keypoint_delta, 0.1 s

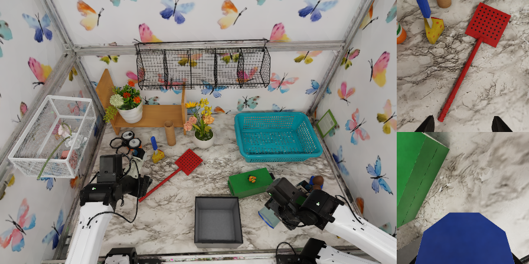R 267 768 296, -3 92 39, 69 30 -66, 62. L -206 707 383, 27 76 59, 93 -5 -36, 54. Camera 886, -1 76 65, 100 1 0

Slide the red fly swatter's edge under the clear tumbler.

R495503491547489510499464574 L493524510514489497530488510
